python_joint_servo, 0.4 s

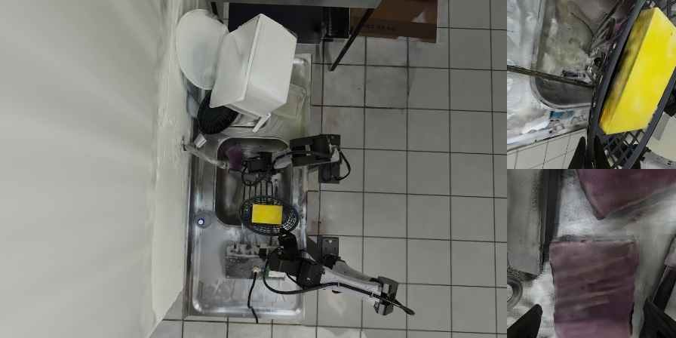R joints 10 115 44 -10 3 12, 303 -182 32, 17 -1 -99, -3 -100 0, 88. L joints -12 65 51 -51 32 -39, 225 88 286, 24 -59 -77, 25 -73 64, 5. Camera 345 -62 1480, 0 -8 -100, -100 -4 0
right.servo_j([0.177, 2.011, 0.764, -0.167, 0.047, 0.207])
right.gripper.move(0.088)
left.servo_j([-0.216, 1.129, 0.882, -0.887, 0.564, -0.686])
left.gripper.move(0.005)

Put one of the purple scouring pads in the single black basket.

right.servo_j([0.173, 2.068, 0.759, -0.106, 0.049, 0.219])
right.gripper.move(0.089)
left.gripper.move(0.000)
